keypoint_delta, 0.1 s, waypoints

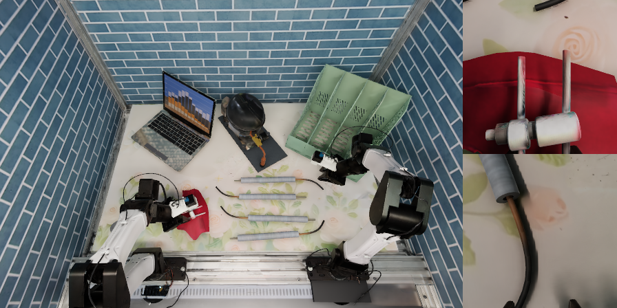R 341 871 422, -46 87 19, 36 -1 93, 35. L -183 882 265, 53 83 18, 34 -2 -94, 31. Camera 935, -1 86 51, 100 2 0

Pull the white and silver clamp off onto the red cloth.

R499500498500499500496501492 L500500501491500526513500469
